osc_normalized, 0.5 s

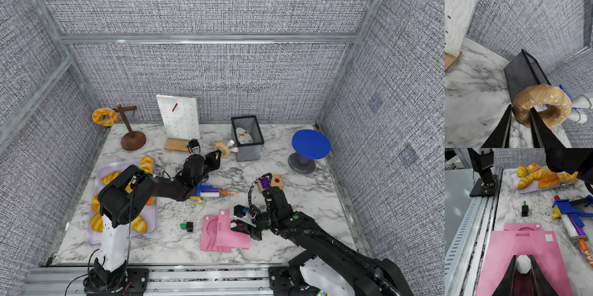R 148 -89 105, 7 85 -53, 100 -9 0, 20. L 452 -27 122, 85 -48 -21, -21 -69 70, 25. Camera -128 -44 878, 63 -1 -78, -1 -100 0

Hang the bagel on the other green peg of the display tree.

[-0.003, 0.003, -0.004, 0.001, 0.007, -0.005, 1.00, 0.015, -0.006, 0.040, -0.015, -0.035, 0.005, 1.00]
